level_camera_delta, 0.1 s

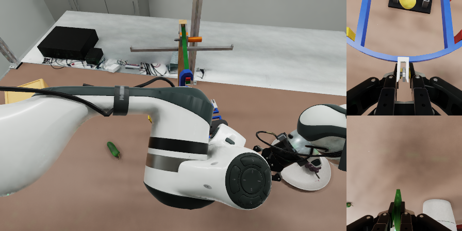R 270 670 216, -62 76 -20, 45 13 -88, 14. L 65 553 224, -8 89 45, 98 0 20, 18. Camera 839, 0 82 57, 100 0 0

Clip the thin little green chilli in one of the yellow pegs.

R464505484483517515486 L500500500500500500482
